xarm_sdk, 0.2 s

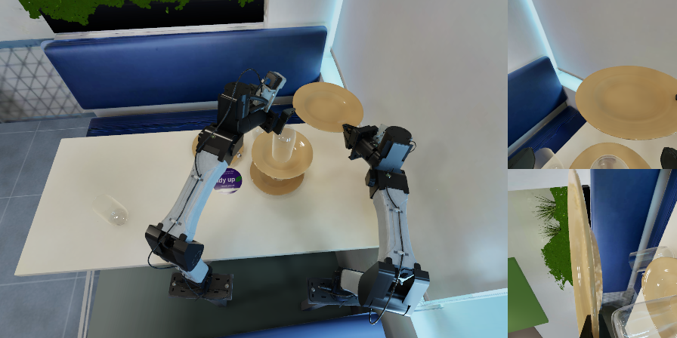R 420 -212 355, 89 39 -24, -25 -3 -97, 3. L 419 -2 457, 72 -65 -24, -68 -72 -9, 92. Camera -117 46 1003, 51 2 -86, 4 -100 0
right.set_servo_cartesian([419.6, -211.7, 354.8, -103.7, 4.1, -67.2])
right.set_gripper_position(27)
left.set_servo_cartesian([418.8, -1.6, 457.2, -159.5, -75.1, -63.2])
left.set_gripper_position(847)

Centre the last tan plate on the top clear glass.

right.set_servo_cartesian([390.0, -157.9, 373.7, -102.9, 1.6, -55.5])
right.set_gripper_position(0)
left.set_servo_cartesian([418.8, -1.6, 457.2, -159.7, -75.1, -63.1])
left.set_gripper_position(848)
